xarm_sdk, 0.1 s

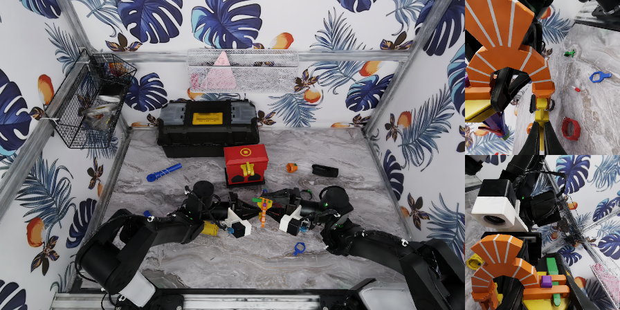R 233 -34 240, 17 98 3, 54 -12 83, 41. L 240 -14 174, 8 -98 -16, -56 9 -83, 6. Camera -122 54 900, 63 1 -78, 1 -100 0
right.set_servo_cartesian([233.1, -34.3, 240.1, 88.1, -33.4, 171.0])
right.set_gripper_position(374)
left.set_servo_cartesian([239.8, -14.1, 174.1, -101.1, -32.7, -169.5])
left.set_gripper_position(59)

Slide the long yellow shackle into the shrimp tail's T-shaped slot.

right.set_servo_cartesian([233.0, -34.2, 240.2, 88.1, -33.3, 171.1])
right.set_gripper_position(0)
left.set_servo_cartesian([238.7, -16.0, 174.0, -100.5, -32.8, -169.8])
left.set_gripper_position(0)
